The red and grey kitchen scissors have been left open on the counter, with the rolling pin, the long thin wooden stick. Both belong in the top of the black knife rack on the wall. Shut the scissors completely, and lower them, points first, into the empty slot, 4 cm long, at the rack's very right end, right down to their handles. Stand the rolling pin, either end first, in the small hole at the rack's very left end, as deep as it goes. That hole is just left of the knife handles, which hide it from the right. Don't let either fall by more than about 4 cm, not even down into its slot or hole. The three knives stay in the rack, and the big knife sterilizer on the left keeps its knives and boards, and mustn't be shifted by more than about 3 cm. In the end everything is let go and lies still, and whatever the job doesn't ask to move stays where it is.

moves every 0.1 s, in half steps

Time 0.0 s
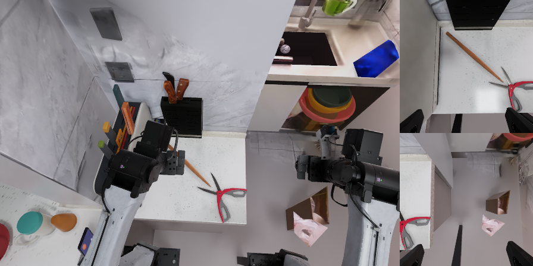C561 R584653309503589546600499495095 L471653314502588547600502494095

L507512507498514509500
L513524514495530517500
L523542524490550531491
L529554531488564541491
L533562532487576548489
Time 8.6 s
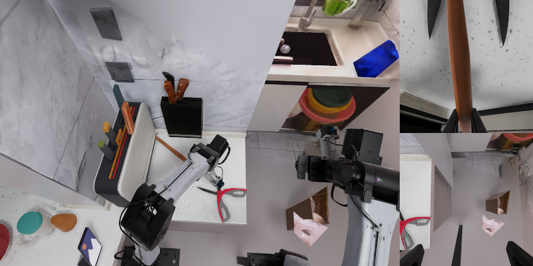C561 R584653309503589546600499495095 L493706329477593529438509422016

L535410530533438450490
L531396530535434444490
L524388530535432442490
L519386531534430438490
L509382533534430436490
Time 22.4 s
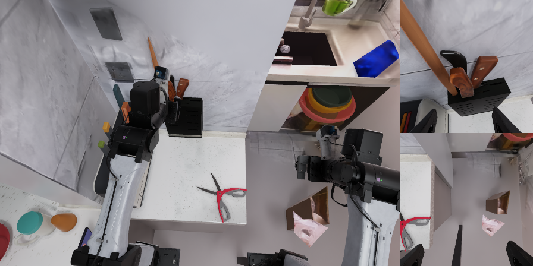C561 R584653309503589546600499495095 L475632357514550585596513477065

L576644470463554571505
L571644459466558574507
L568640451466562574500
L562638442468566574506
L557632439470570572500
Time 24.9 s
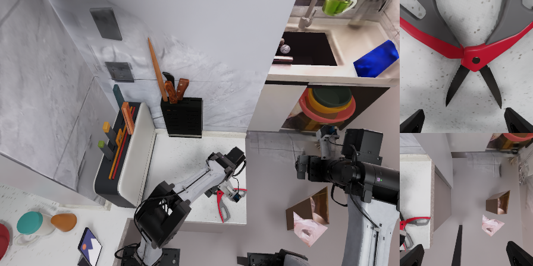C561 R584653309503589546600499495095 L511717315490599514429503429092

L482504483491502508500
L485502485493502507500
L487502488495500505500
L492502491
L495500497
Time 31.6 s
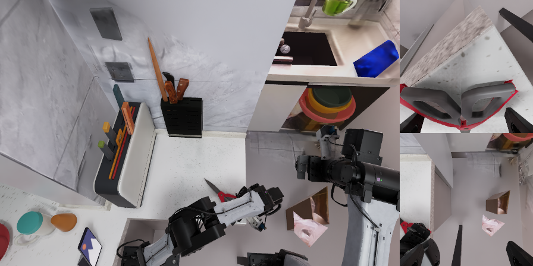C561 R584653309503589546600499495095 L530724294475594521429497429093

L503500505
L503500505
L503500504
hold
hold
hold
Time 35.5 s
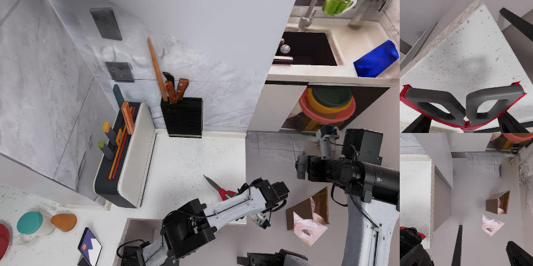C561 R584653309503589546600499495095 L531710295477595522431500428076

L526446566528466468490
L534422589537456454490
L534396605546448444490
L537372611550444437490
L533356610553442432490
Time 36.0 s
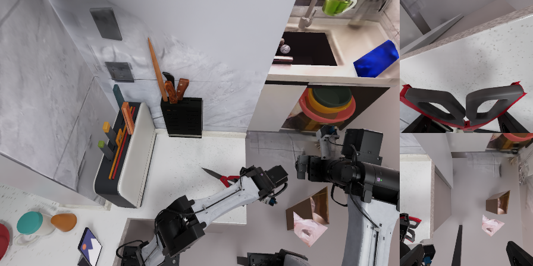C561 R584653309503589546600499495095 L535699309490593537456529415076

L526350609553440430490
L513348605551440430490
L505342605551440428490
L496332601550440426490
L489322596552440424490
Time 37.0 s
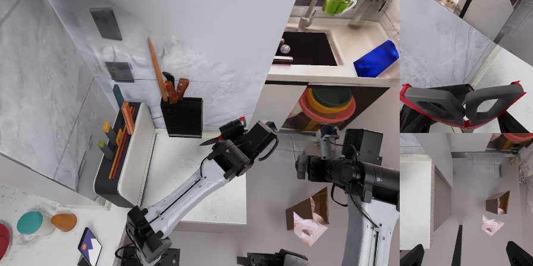C561 R584653309503589546600499495095 L527652340507562578551565443076

L431290553558446413490
L423288542560448412490
L417284533559450410490
L417302533557456417490
L421316534553460422490
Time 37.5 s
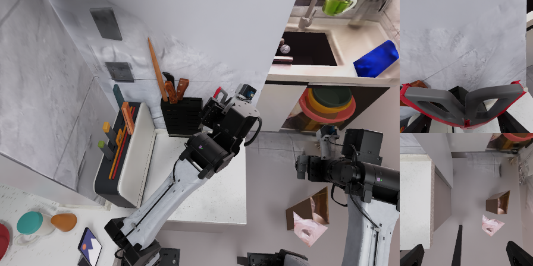C561 R584653309503589546600499495095 L513624347502539592586546479076

L441356553543470438490
L459386568535480452490
L482426583526488468490
L503466593516496478490
L515488583509502486490
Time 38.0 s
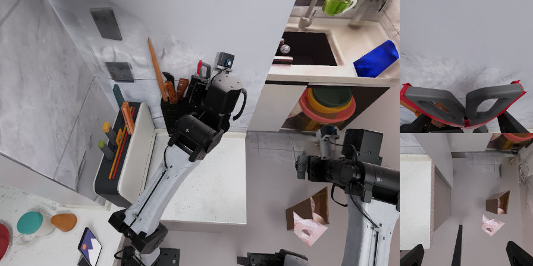C561 R584653309503589546600499495095 L505612361495527596595530497076

L514490567508506488490
L506484540508506488490
L501476524512504487490
L503468516514504487490
L504466511514504489490
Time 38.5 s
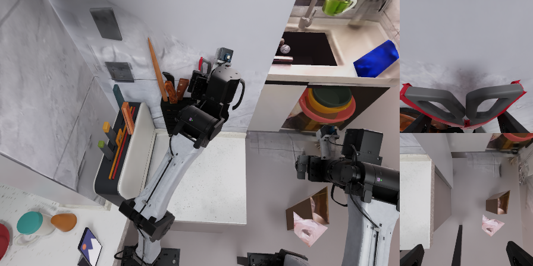C561 R584653309503589546600499495095 L506616367496531595595530495076

L504464511514502489490
L502464512514502489490
L502464512514502489490
L502464512514502489490
L504466511514502489490
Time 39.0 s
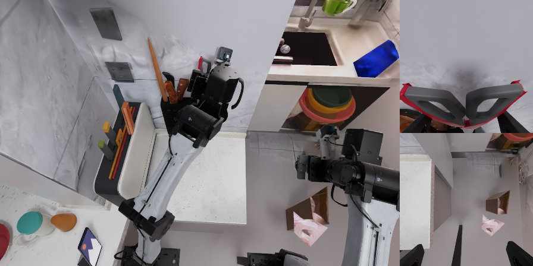C561 R584653309503589546600499495095 L506615367497530595596529494076

L506468509514502491490
L506476507511500494490
L503484505507500496490
L502494502
hold
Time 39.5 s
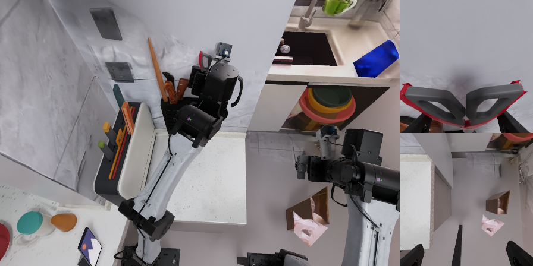C561 R584653309503589546600499495095 L506611368498524597597525495076

hold
hold
L500504500
L500504500
L500504500
L500504498
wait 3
L498506498
L496510501
L494516501496500501490
L490512502
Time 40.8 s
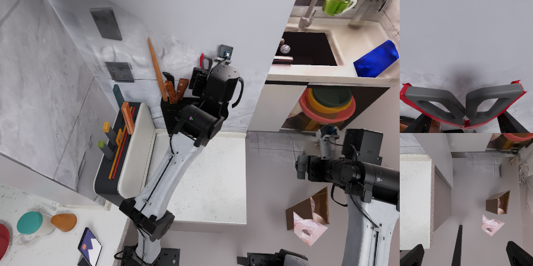C561 R584653309503589546600499495095 L507614369498526596596526495076

L486506501499500496490
L484508501499500496490
L486504501499500496490
L485506499497500495490
L486502501497502495490
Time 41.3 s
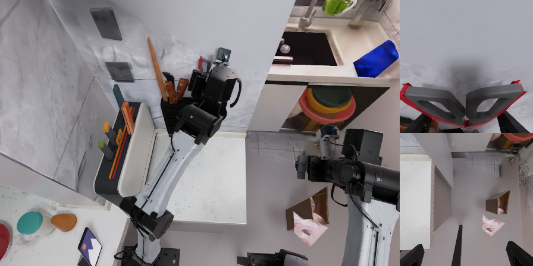C561 R584653309503589546600499495095 L506619371497529596596528495076

L485512505493502493490
L483528506493502495490
L483544508493500495490
L485558505493502495490
L482544500498502492490
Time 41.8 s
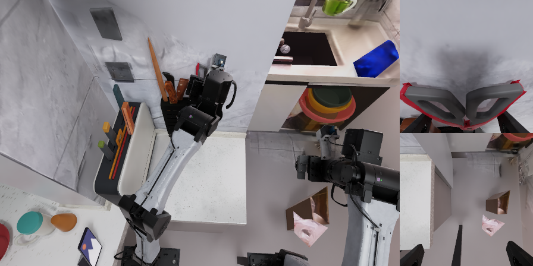C561 R584653309503589546600499495095 L503628373496535594596529494076

L476536495502500489490
L479538496502500489490
L481528496503500487490
L481518498503502483490
L481510498502502481490
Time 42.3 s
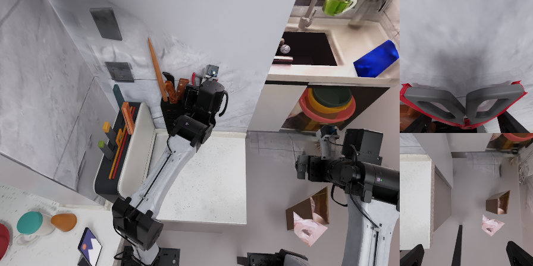C561 R584653309503589546600499495095 L500637373497535594597525493076

L483506497502502481490
L485506497501500485490
L489506498500500490490
L491506498499500494490
L491506498
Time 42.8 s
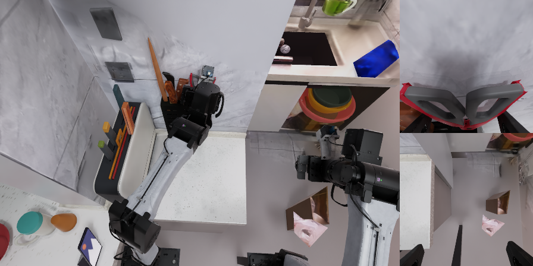C561 R584653309503589546600499495095 L499637373499534594598520493076

L491506498
L491506498
L491506498
L493506497
L495506497
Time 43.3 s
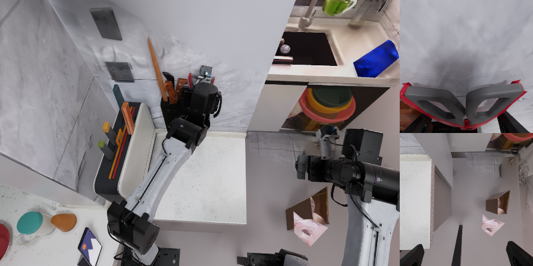C561 R584653309503589546600499495095 L499637373501533594598518493076

L495506497
L495506497
L497506496
L498506498
L498506498
L498506498
L498506498
L498506498
L498506498
L498504498
L498502498
L498502498498500502506
L498500498
L498500498498498500514
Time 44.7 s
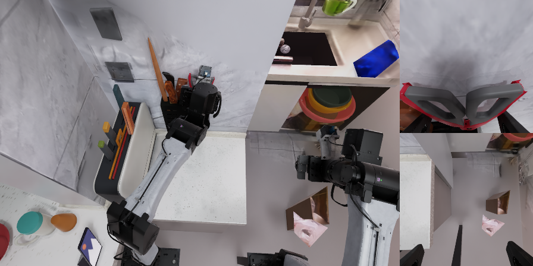C561 R584653309503589546600499495095 L498637373501534594598517493078

hold
L500496498
L506484501504500497496
L508480490505502497500
L508480478507502496500
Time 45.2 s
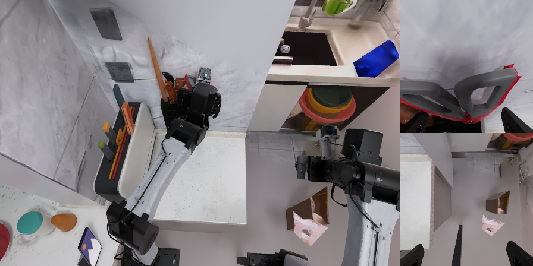C561 R584653309503589546600499495095 L497640372499538593598520493085

L508478449507502496500
L507476423507502494500
L506468401511502494506
L508466388511502492506
L503472393509500492508
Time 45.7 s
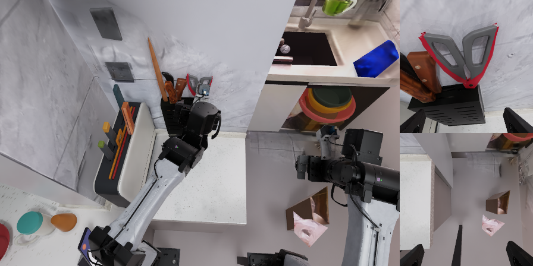C561 R584653309503589546600499495095 L496639355499537593597521493091

L503478405509500492500
L503490444505498495500
L505498474
L507500496
L508502500
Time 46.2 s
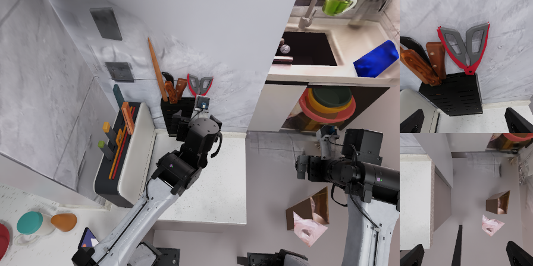C561 R584653309503589546600499495095 L495636345499535594598520494094

L511502502
L513502502
L511502502
L509500502
L507500503
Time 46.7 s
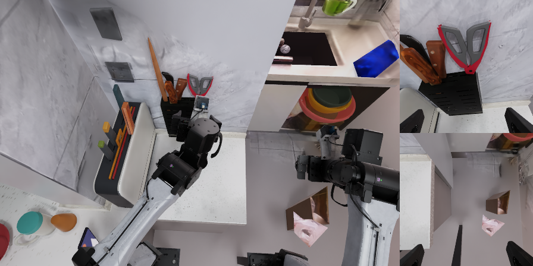C561 R584653309503589546600499495095 L495636345499535594598519494094

L507498503
L507500503
L505500503
L503502504
hold
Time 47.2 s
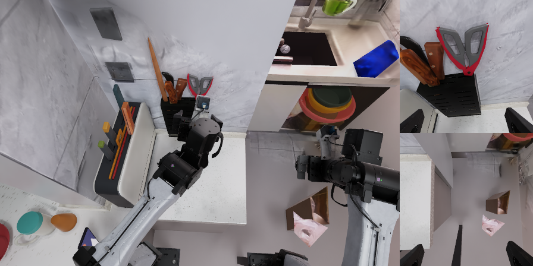C561 R584653309503589546600499495095 L496636345499534594598519494094

hold
hold
hold
hold
hold
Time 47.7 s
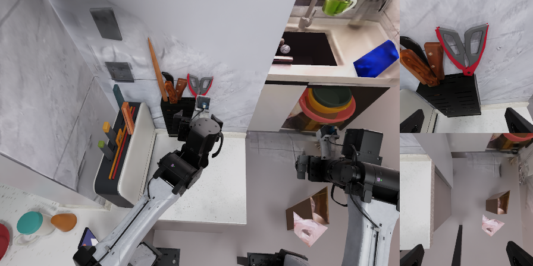C561 R584653309503589546600499495095 L496636346499534594598519494094

hold
hold
hold
hold
hold
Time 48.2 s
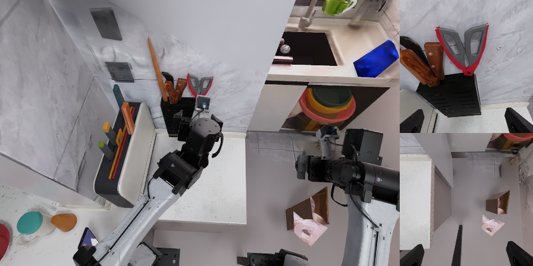C561 R584653309503589546600499495095 L496636346499534594598519494094

hold
hold
hold
hold
hold
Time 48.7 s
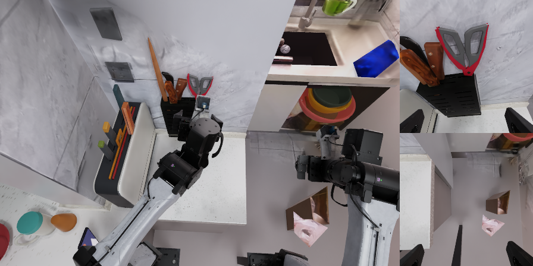C561 R584653309503589546600499495095 L496636346499534594598519494094

done
